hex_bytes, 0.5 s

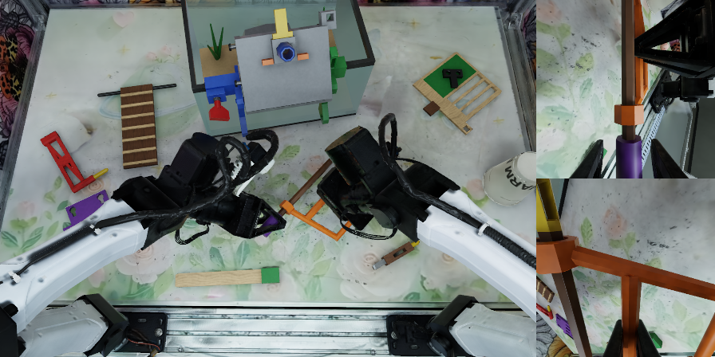R 98 729 233, -31 91 28, 66 42 -62, 12. L -5 715 186, 81 59 -7, 50 -74 -45, 43. Camera 844, -1 94 34, 100 2 0

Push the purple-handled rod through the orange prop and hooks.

7FC8008027FE800800FFF7EA808800800800800FFF
